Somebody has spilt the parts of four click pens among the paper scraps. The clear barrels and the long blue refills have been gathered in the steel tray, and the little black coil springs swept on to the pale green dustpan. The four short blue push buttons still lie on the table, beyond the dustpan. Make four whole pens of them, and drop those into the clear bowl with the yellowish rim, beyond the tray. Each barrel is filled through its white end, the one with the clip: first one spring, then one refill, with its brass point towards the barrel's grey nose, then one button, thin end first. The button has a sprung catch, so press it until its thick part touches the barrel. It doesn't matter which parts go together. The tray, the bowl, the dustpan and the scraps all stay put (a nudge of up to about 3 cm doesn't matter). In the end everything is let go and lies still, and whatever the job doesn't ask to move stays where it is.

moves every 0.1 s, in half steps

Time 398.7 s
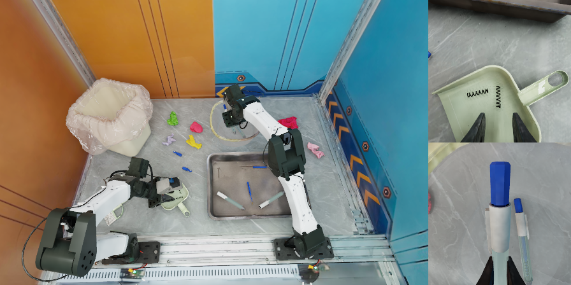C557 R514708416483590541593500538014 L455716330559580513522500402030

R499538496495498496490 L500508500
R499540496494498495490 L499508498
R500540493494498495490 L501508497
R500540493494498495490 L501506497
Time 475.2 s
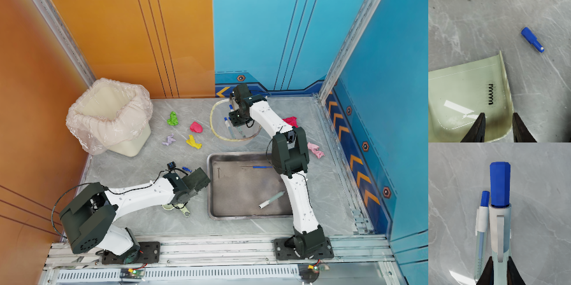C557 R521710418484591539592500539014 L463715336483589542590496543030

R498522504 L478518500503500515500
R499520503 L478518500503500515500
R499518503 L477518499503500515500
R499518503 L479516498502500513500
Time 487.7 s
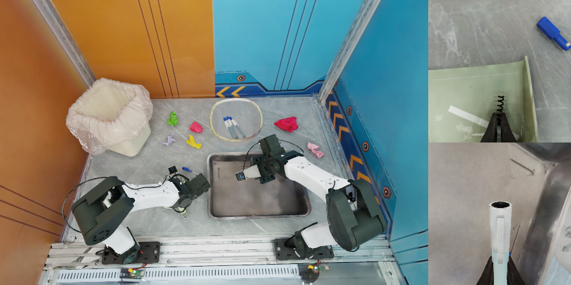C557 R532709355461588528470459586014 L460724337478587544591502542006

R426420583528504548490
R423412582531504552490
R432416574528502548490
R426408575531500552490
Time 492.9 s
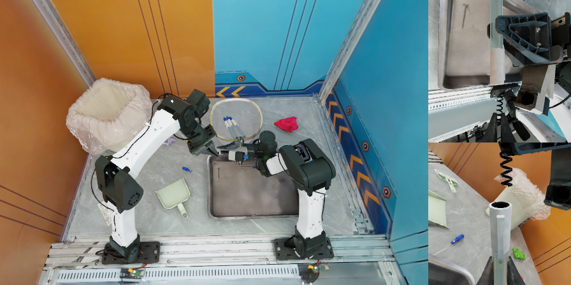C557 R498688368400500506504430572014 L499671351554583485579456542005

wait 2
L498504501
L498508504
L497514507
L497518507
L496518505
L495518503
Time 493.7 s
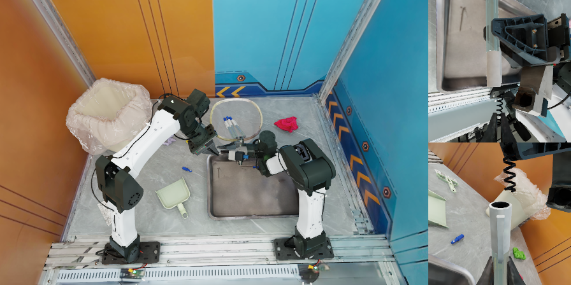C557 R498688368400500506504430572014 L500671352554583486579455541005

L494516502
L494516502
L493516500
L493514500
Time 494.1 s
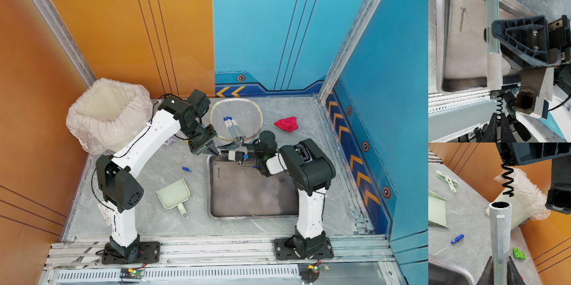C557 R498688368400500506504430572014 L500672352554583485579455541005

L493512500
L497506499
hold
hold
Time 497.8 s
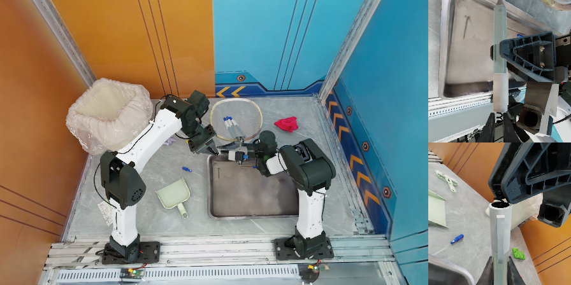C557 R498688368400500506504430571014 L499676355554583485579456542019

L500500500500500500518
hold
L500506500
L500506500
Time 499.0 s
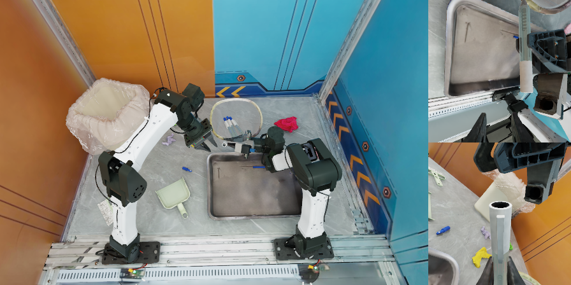C557 R508683377401498516513429569014 L496672359554583486581454535028

R550474538497514502490 L523508506521532495500
R553474539495516503490 L532510507525536495500
R542478529497512502490 L529504507523530494500
R553478534495514503490 L540510512529534492500
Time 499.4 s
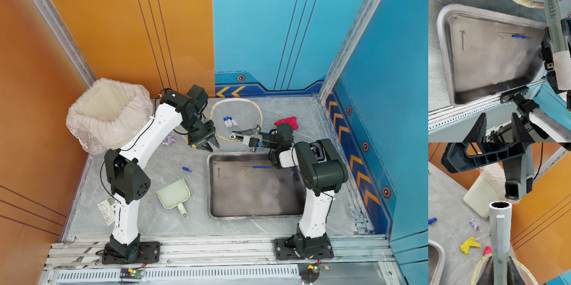C557 R514680382403497523519430569014 L498674359553584485584451523028

R558478535493516505490 L543512517533538492500
R547484526495512503490 L537508516529532492500
R556484529495514503490 L542514515529534492500
R561482528495516503490 L546514517533538492500
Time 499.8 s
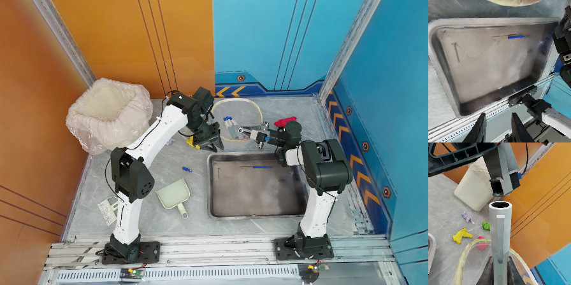C557 R523679387405496531525433569014 L502678361552584485585448505028

R546484521495512503490 L540506516529530492500
R560484527493516505490 L546508517532534490500
R564490526491516504490 L547510519535538491500
R550492519492512503490 L540504516530532491500
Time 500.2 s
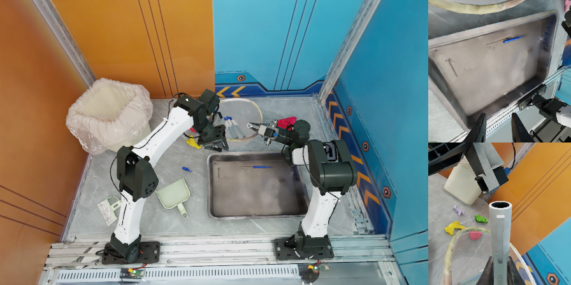C557 R532678391408496540533435569014 L507682363552585487584447487028

R562496523491516504490 L546508514532534490500
R566500522489516505490 L550510516535538491500
R550500516491512504490 L543504514530530491500
R563506517489516505490 L546512514530534491500
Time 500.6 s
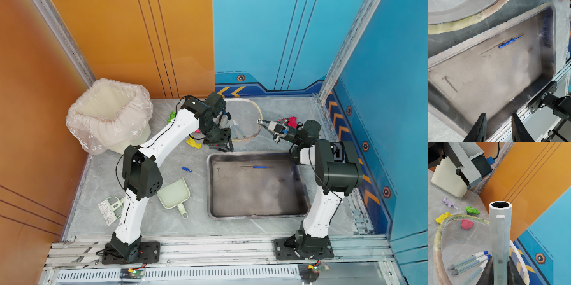C557 R542678394412496548540439568014 L511685364552585488579447469028

R566514515485516506490 L549514515535538491500
R551512511487512506490 L542508515530532491500
R561522511483516507490 L548510513532534490500
R564532509480516509490 L553510514535538491500
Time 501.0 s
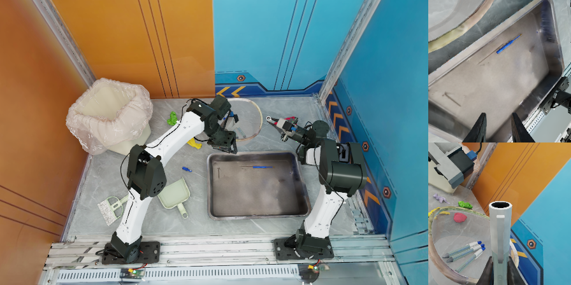C557 R551678397416496555547443567014 L515690365551585489573450453028

R551532506483512507490 L546504514530530491500
R562544506478516508490 L552508513532534490500
R564556502475516510490 L554510511536538489500
R549556500475512510490 L547502512531532488500
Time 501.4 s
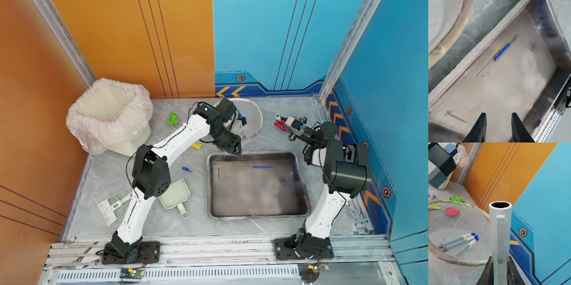C557 R561679398422496562554447565014 L520694366551585491564455437028

R557568497472514512490 L551506511534534489500
R559572494470516513490 L554510511536538489500
R543564492474512511490 L561516511541544489500
R529552492480508509490 L567522510543548488500
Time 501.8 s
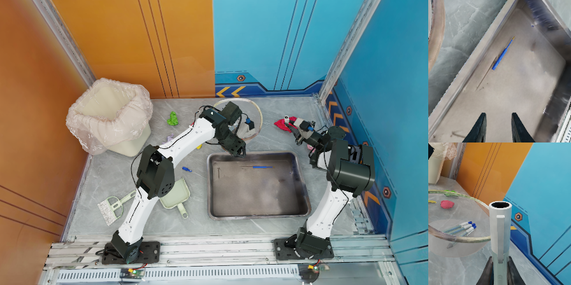C557 R570684398427498568562455565014 L526700366552585492549463421028

R507540495485502506490 L570520510544548487500
R501538494486500505490 L568514511546548485500
R498538494486500505490 L570512513546548485500
R498538494487500506490 L570512510546548485500
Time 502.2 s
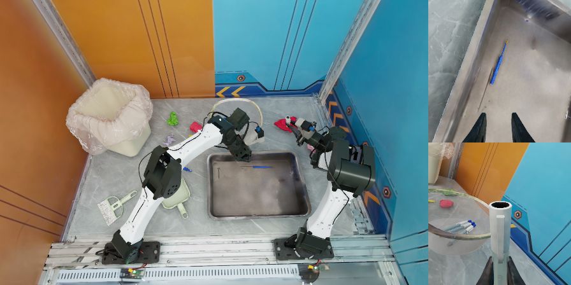C557 R570685398427499568562457565014 L532705366553585494531474409028

R498534494489500505490 L569514508546548485500
R499522496492500503490 L565512506544544487500
L556502507538536488500
R500496500 L547502509531528488500
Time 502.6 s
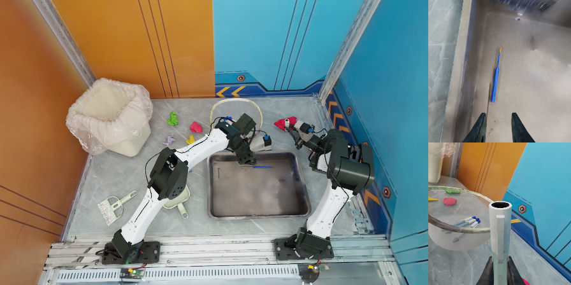C557 R570689397427501568563461567014 L538710366553584496513487402028

R500494500 L540502509524520489500
R500496500 L536500509519516489500
R500496500 L532502505518512490500
R500496500 L532506500514512493500
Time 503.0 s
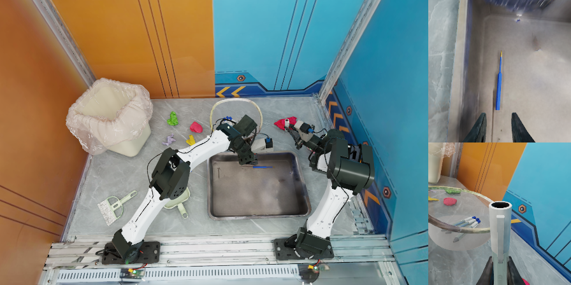C557 R570689397427501568563461567014 L540712367555584498507493400028

R500496500 L530508498514512493500
R500496500 L529510497513512494500
R500496500 L526508499512510492500
R500496500 L523504499510508493500
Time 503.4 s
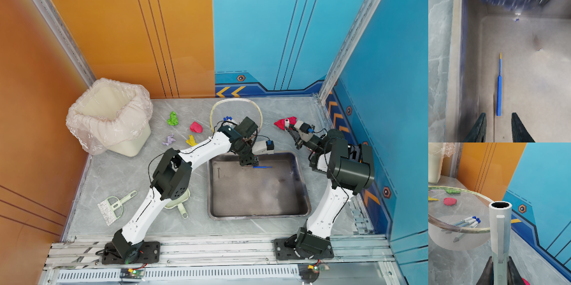C557 R570689397427501568563462568014 L541714367555583498503496400028

R500496500 L520500498508506494500
R500494500 L522496497508504494500
R500494500 L520494498507504495500
R497494499 L522494497505504494500
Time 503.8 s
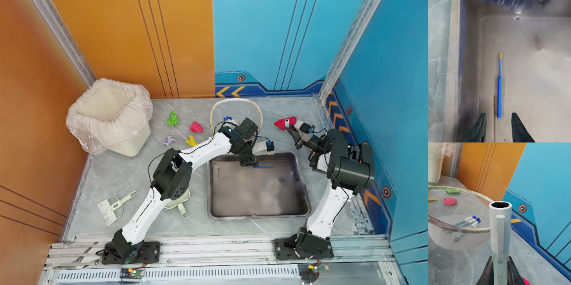C557 R570689397427501568563462568014 L541715367556583499502497400028

R498494501 L518494498505504494500
R500494500 L513494501504502495500
R500494500 L507496503
R500494500
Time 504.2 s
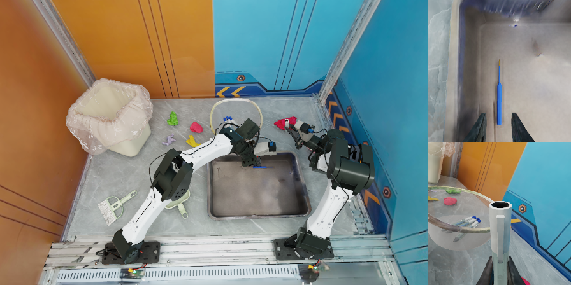C557 R570689397427501568563462568014 L543714366557582500501499400028

R500496500
hold
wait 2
L506514498500500500491
L511526498500500500491
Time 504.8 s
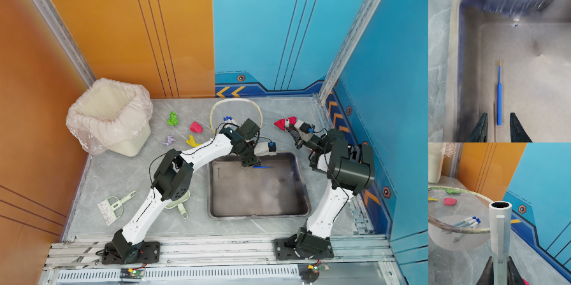C557 R570689397427501568563461568014 L544715367557582500501499400022

L512532499500500500495
L511534498
L506528498
L504522499
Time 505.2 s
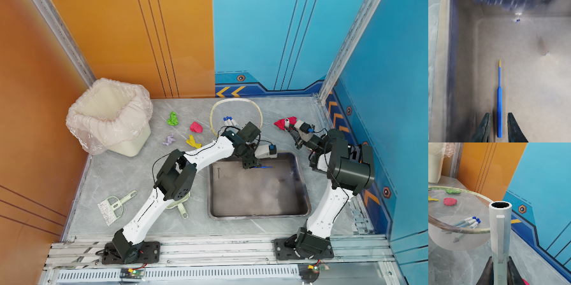C557 R570689397427501568563461568014 L545719367558582500501499400020

L502516499
L501520497
L499522496
L499526496
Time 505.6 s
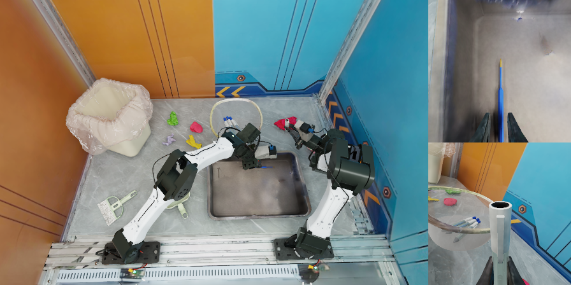C557 R570689397427501568563461568014 L545721367558581500501500400020

L499526496
L499520496
L499514496
L499508496
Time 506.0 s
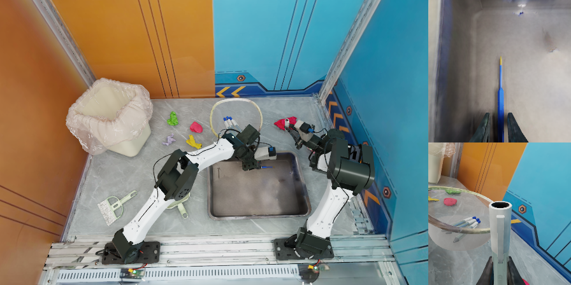C557 R570689397427501568563461568014 L545723367558582500501500400020

L499508496
L498508494
L498508494
L498506494
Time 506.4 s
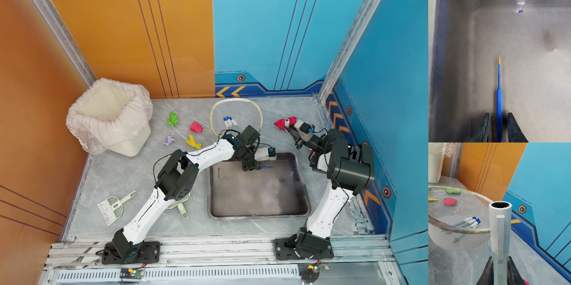C557 R570689397427501568563461567014 L545724366558582500500499400020

L499502498
hold
hold
hold
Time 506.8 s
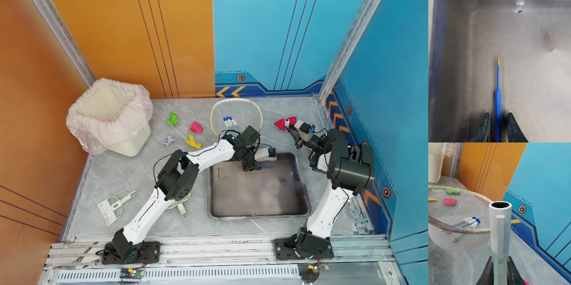C557 R570689397427501568563461567014 L545724366558582500501499400020

L498500501500500500481
L498500501500500500481
L497500499498500501494
hold
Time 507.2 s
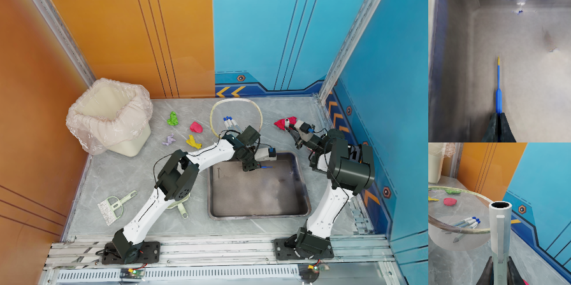C557 R570689397427501568563461567014 L545724366558582500501499400005

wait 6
L499472498
L499444498
L492418498493488500496
L486400500486476497496
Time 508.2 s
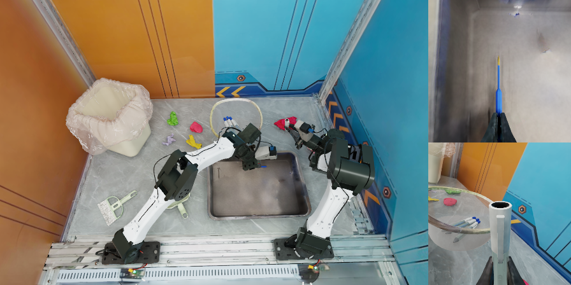C557 R570689397427501568563461567014 L544721365555583497503495400005

L475396495479466498496
L473378497478460496496
L474366501480456492496
L468368503478452493496
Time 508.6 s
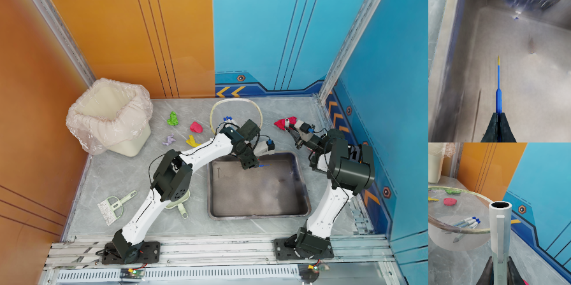C557 R570689397427501568563461567014 L540712362553585495521482404005

L463380503477452494496
L459394497475450495496
L457400493473450497496
L456402489473452497496
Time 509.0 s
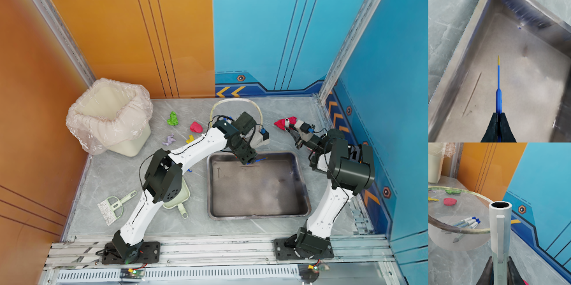C557 R570689397427501568563461567014 L535701361552585496543470415005

L455402487473452497496
L454406486473452497496
L451410482472450498496
L450412481471450496496
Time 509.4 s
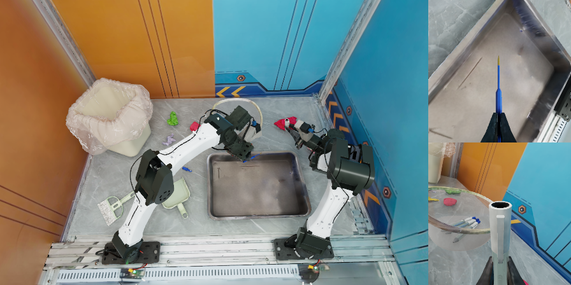C557 R570689397427501568563461567014 L529692359551586496561460432005

R473486499508494497490 L455420480473456497496
R446472499514486493490 L458426481478460496496
R422460500522480490490 L463432482481466496496
R437462500518484490490 L473446485487474495496
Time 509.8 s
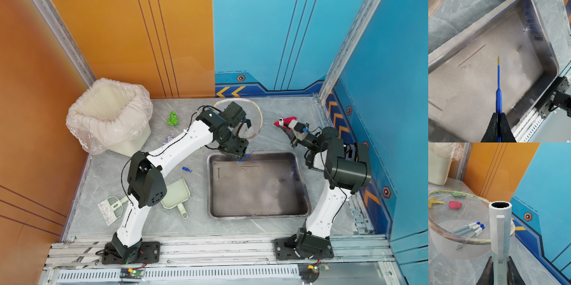C557 R562687398422500563557456570014 L524685356550586495574454450005

R439458493520484491490 L472446488487476495496
R436458488520484491490 L471444486487474495496
R422458486522482490490 L467438484487472495496
R433464488519484492490 L471440486490476492496
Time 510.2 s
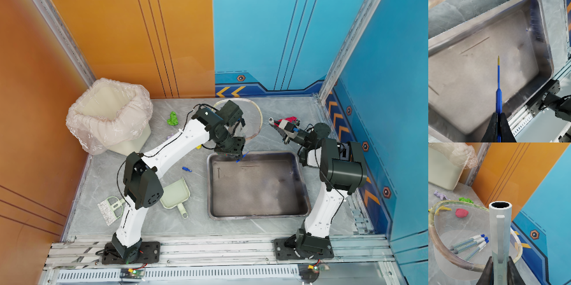C557 R551682396416497555548447570014 L521682354549587495580452463005

R434468485517484493490 L470440484490476492496
R434474482515484494490 L470442484488474494496
R421474477517480493490 L466444482485472496496
R433474480514484495490 L473448485489478495496
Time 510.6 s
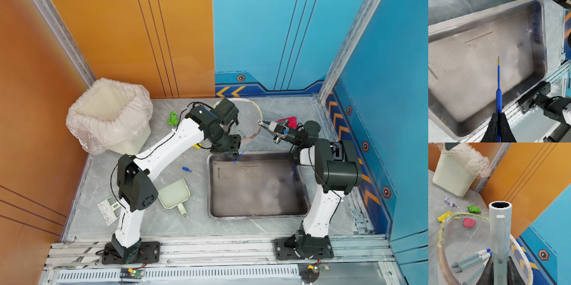C557 R540680394411496546539440570014 L517677352549587495584451476005

R435478477514484495490 L470448482489476495496
R435484472514484495490 L469446480488474494496
R424488467514480495490 L465444478487472495496
R436490471511484498490 L469448483489476495496
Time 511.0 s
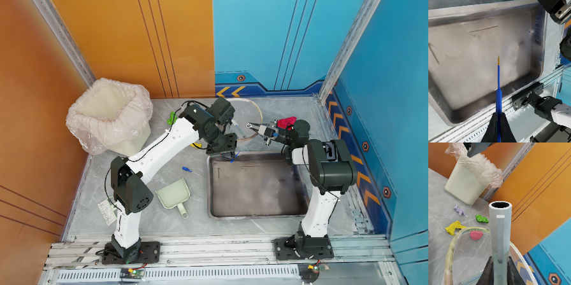C557 R528679390407496536530435570014 L514673350549587495586450489005

R438494467509484496490 L469450483489476495496
R439500464509484496490 L469454480487474495496
R430506458509480496490 L464450476485472496496
R441506463505484497490 L469454480489478495496
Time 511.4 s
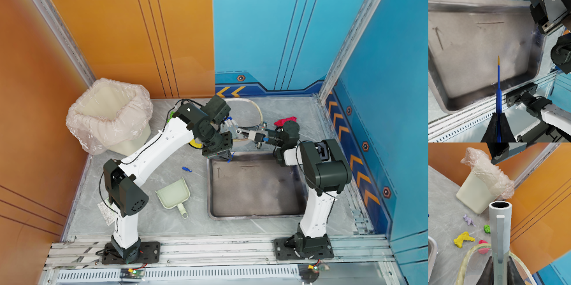C557 R518679384404496526522431569014 L510670347549587494587451503005

R444516461502484496490 L468454478488476496496
R446526457501484497490 L467456477487474495496
R437536451499482496490 L465456473485472496496
R449538457497486495490 L468458478488476496496
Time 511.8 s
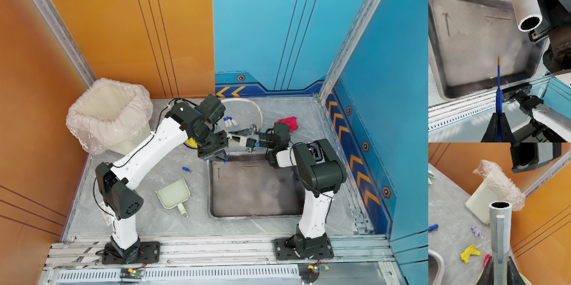C557 R508679378401496516514428568014 L506666345549587494587453516005

R455550456494486495490 L470458477488476496496
R464556459490488492490 L471462479488478496496
R466560458488488494490 L471462479489478495496
R467556459488490494490 L471462479489480495496
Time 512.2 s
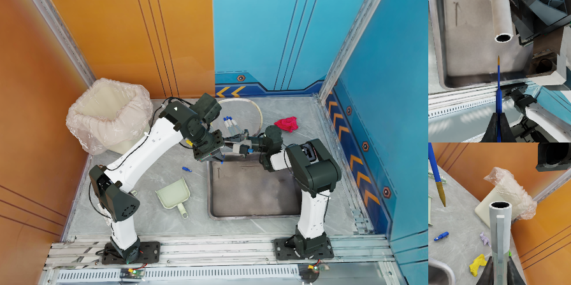C557 R502682373400497509508427568014 L503664343548587493585455528005

R472552463488490494490 L475466481492482496496
R485544474489494495490 L480472485494486495496
R494536485491498494490 L478480489492484496496
R499534488489500495490 L474484494491480497496
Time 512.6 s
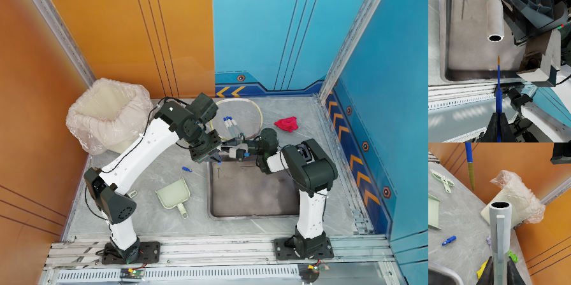C557 R499684370400498506505427568014 L501662341548587493583457536005

R500532490489500495490 L475484495492482496496
R500530490488500496490 L482486498497488495496
R500530490488500496490 L488488501498494494496
R500528493491500497490 L492490506501496494496
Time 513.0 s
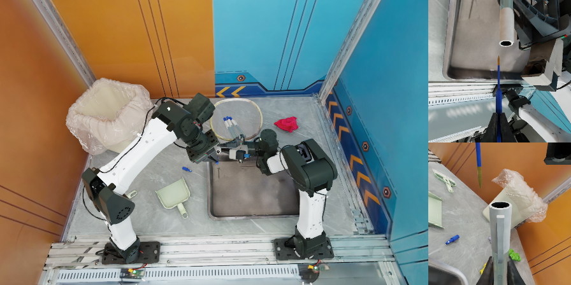C557 R499686369400499505504428570014 L499663342548587493581459542005

R499518496493500497490 L494494509503498493496
R500508500 L496494508503498493496
L496492505503500493496
L498488504503500493496
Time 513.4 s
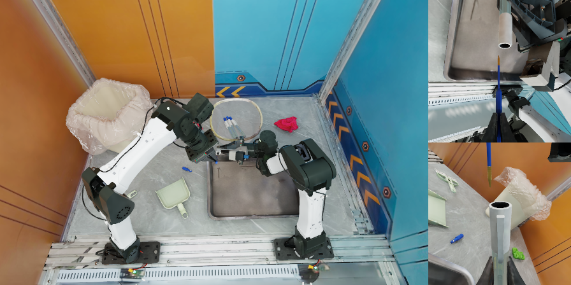C557 R499688368400500505504430571014 L499664342548587493581460543005

L499488503503500493496
L499488503503500493496
L499488503504500495496
L499488503504500495496
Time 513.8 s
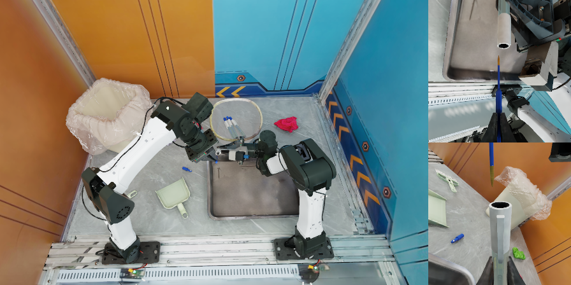C557 R499688368400500505503430571014 L499664343549587493580459543005

L498490501504500495496
L499490498
L499490498
L500492500
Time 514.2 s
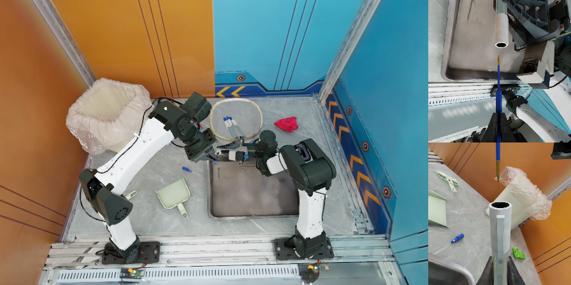C557 R499688368400500505503430572014 L498663343550586494579457543005

hold
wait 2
L501504504
L501508509
L501508509
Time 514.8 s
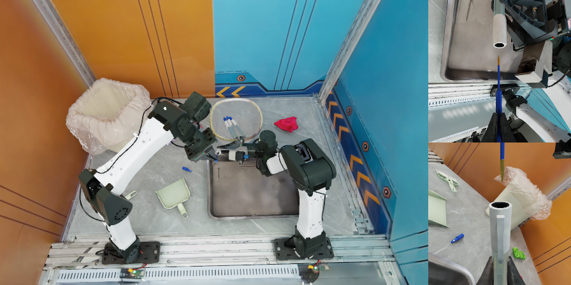C557 R499688368400500505503430571014 L499662343551586494579456542005

L502512511
L504518512
L502518511
L503518508
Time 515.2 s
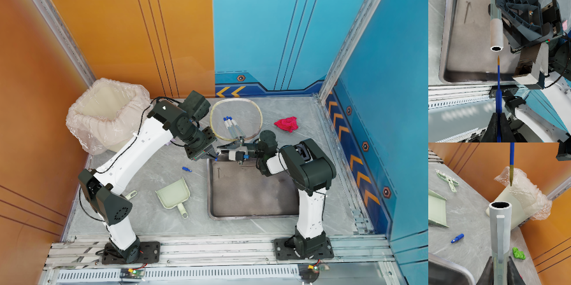C557 R499688368400500505503430571014 L498662344552585496579454542005

L502520506
L502520503
L502520503
L502520503495500503496
L502518503
L502516503
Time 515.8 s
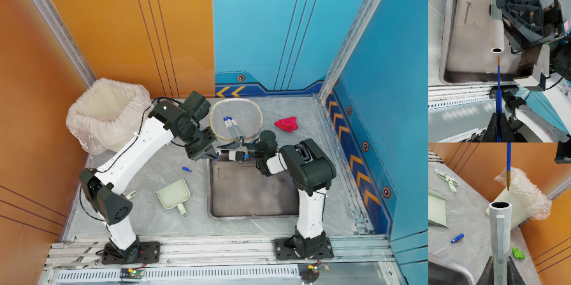C557 R499688368400500505504430571014 L499663345551586495579455542005

L502512503
L501506502
hold
hold
